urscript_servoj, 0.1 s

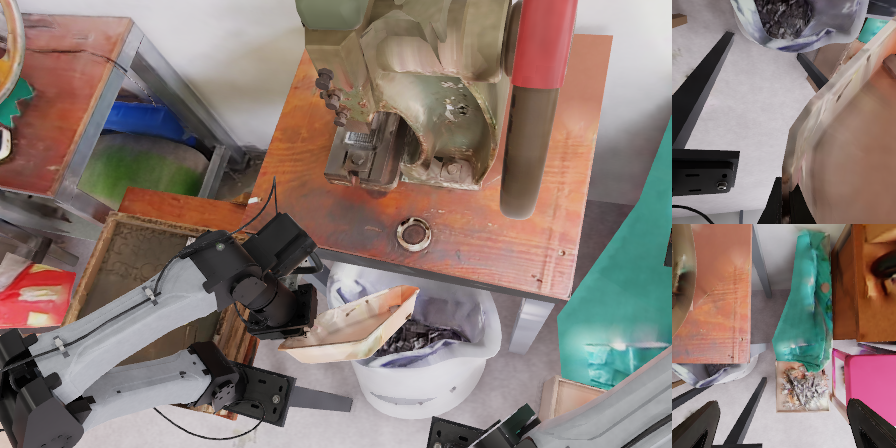R joints -41 90 110 -88 -17 -36, 276 -391 320, 46 -2 -89, -2 -100 1, 92. L joints -33 69 43 -66 17 -49, 111 89 93, -18 -23 -96, 30 -94 17, 5. Camera 43 -188 870, 29 32 -90, 25 -93 -25
servoj([-0.7109, 1.5757, 1.9232, -1.5273, -0.2955, -0.6351]) # right
rq_move(0) # right
servoj([-0.5763, 1.2059, 0.7541, -1.1501, 0.2994, -0.8611]) # left
rq_move(240) # left

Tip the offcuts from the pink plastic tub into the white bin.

servoj([-0.5704, 1.1966, 0.5990, -1.0380, 0.4611, -1.0135]) # left
rq_move(255) # left
